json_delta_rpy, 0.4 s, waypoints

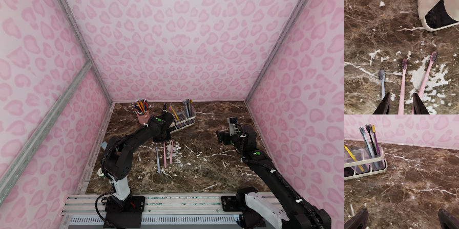R 327 -243 204, 86 18 -48, 20 -98 0, 92. L 334 117 94, 23 1 -97, 15 -99 3, 30. Camera -112 51 889, 63 0 -77, 0 -100 -1

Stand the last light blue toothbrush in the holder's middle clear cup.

{"right": {"position": {"x": 0.0, "y": 0.1, "z": 0.0}, "grip": 1.00}, "left": {"position": {"x": -57.5, "y": 32.0, "z": -36.1}, "rotation": {"roll": -2.0, "pitch": 23.8, "yaw": -1.3}}}
